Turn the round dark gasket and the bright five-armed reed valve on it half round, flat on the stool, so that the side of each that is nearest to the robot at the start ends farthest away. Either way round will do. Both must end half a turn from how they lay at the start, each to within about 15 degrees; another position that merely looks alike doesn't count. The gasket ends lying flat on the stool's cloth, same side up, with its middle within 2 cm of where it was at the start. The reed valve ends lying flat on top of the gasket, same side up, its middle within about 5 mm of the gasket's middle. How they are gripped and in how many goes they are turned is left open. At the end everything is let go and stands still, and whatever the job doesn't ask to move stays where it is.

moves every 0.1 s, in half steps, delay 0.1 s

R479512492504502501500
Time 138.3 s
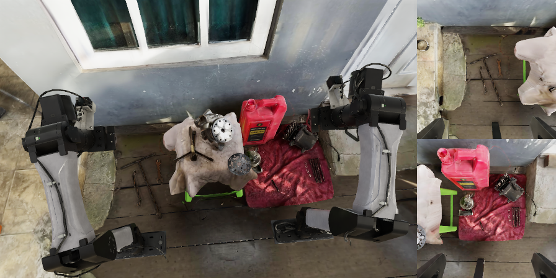C562 R584663353497589545600499508092 L412662338495588547600501508092

R460524483508502503500
R440534473512504504500
R435526474519508504500
R440520480522512504500
R445522487524516505500
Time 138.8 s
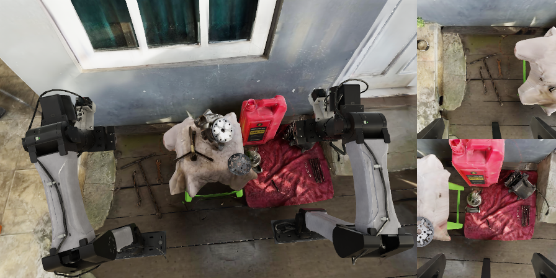C562 R571671346493588547599501512092 L412662338495588547600501508092

R444526491524518505500
R447526490524518505500
R448524493525520506500
R448524496527522508500
R450524497524522508500
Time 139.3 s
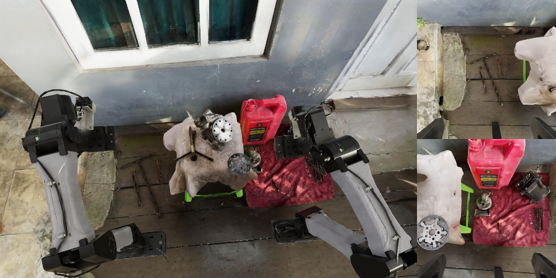C562 R557680340492584554599502512092 L412662338495588547600501508092

R450524497526522509500
R448526499527524510500
R451524498527524510500
R450526500527524510500
R449526502526524512500
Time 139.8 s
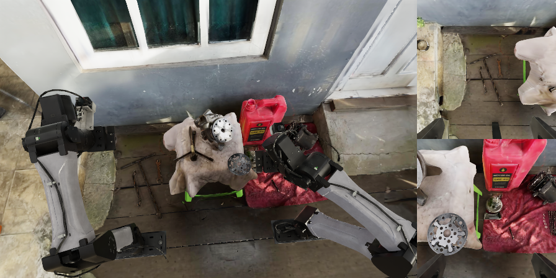C562 R544689335492579561600503509092 L412662338495588547600501508092

R449532504524524511500
R448536506524522511500
R447538508524522511500
R450534507526520512500
R467516510522518511500
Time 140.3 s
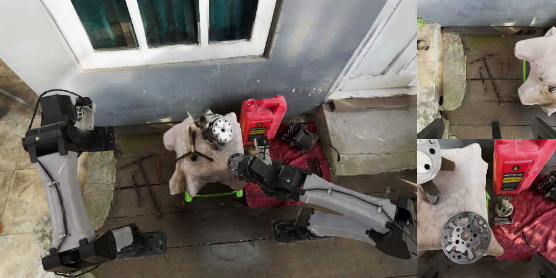C562 R531701333493572569600505505092 L412662338495588547600501508092

R475512514520516510500
R479510514518516509500
R478520509516512505500
R482520507515510504500
R487512508515510504500
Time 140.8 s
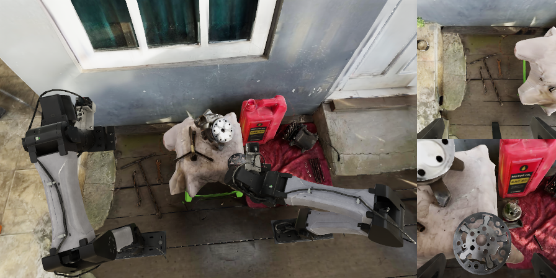C562 R526705333494568573600508501092 L412662338495588547600501508092

R490508510513508502500
R493508510512508501500
R497510508512508501500
R495510506510506500500
R496510505510506500500
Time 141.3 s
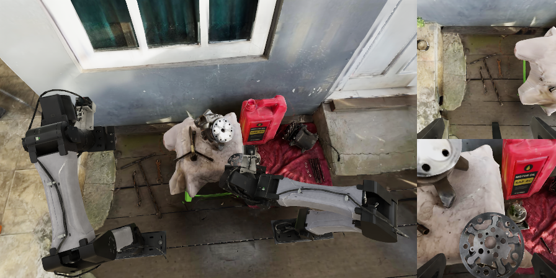C562 R523707334493566575599511499092 L412662338495588547600501508092

R501506506508506499500
R504504505510506497500
R508500506508506496500
R509500504508504496500
R509500504508504496500
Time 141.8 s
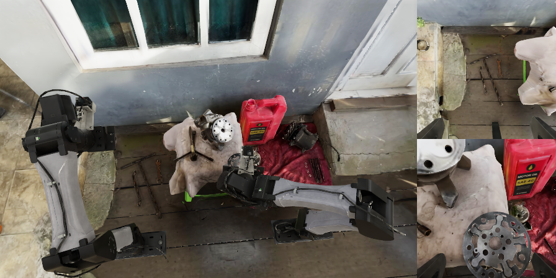C562 R521708334493565576599512499092 L412662338495588547600501508092

R510500503507504498500
R508500503505504496500
R506500502
hold
hold
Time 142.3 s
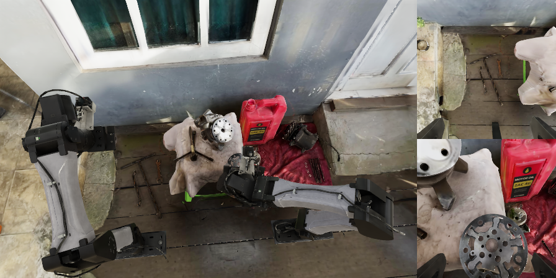C562 R523708335496563578599510497092 L412662338495588547600501508092

hold
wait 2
R501506498
R501510498498498496500
R502514497498498493500
R500518497498498493500
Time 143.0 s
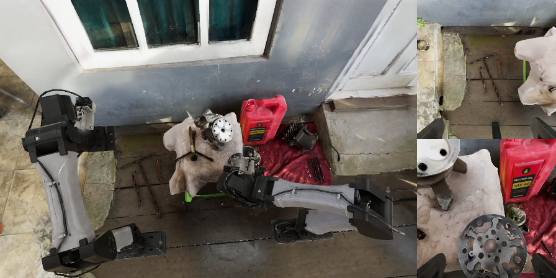C562 R523709334497563578600509497092 L412662338495588547600501508092

R500516497498498493500
R501514498498498493500
R500508500
hold
hold
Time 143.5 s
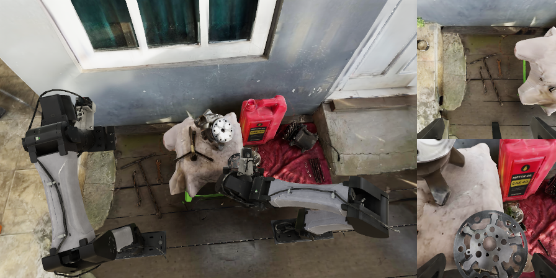C562 R523711334498564577600506497092 L412662338495588547600501508092

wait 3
R500504500
R498508499500500497500
R498510499
R497508500498500496500
R499506502
R497504500
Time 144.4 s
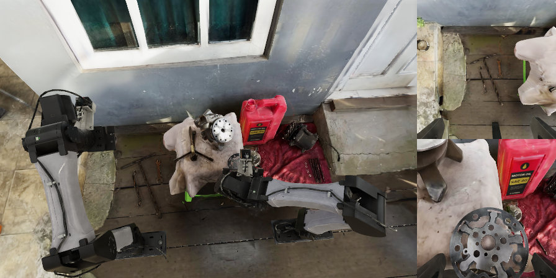C562 R523713334500564576600503497092 L412662338495588547600501508092

R497504500498500499500
R500508500498500496500
R500510500
R500506500
R500504500
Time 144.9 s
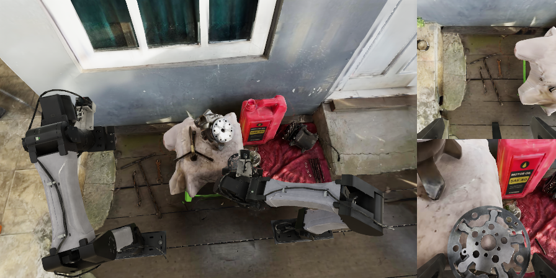C562 R523714334501565576600502497092 L412662338495588547600501508092

R501504498
R501504498
R501504498
R501504498
R501504498
R501504498
R501504498
R501504498
R501504498
R501504498
R501504498
hold
R500502500
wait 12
R500502500500500500495
R500502500500500500495
R503502500501500498493
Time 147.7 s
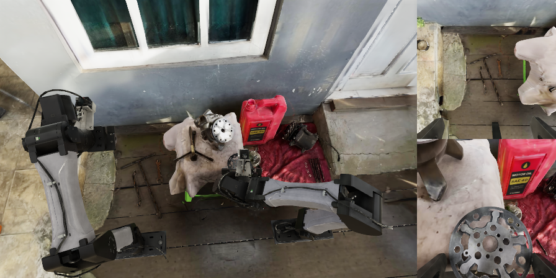C562 R522714334500564577600503497088 L412662338495588547600501509092

R504502501501500498495
R504502501500500497494
R506500499501500498495
R506494499502500501495
R504488501503500502505
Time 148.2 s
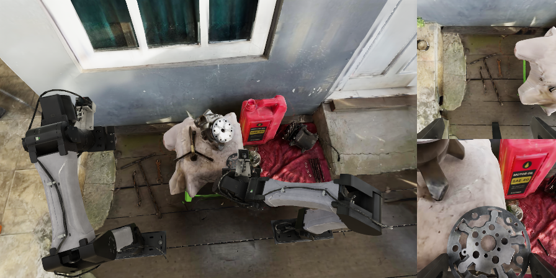C562 R522714334500564576600503498085 L412662338495588547600501509092

R502480501504502505500
R499474502504502508500
R498470503504502511500
R495464504506502512500
R494466505506502512500
R492466507508502513500
R494466508508504513500
R492466507508502513500
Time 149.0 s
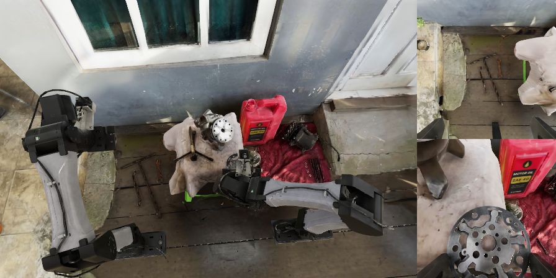C562 R522714334500565576600502499085 L412662338495588547600501509092

R492466507508504513500
R492466507508504513500
R493468510509504512500
R492472511509504512500
R493478510508504509500
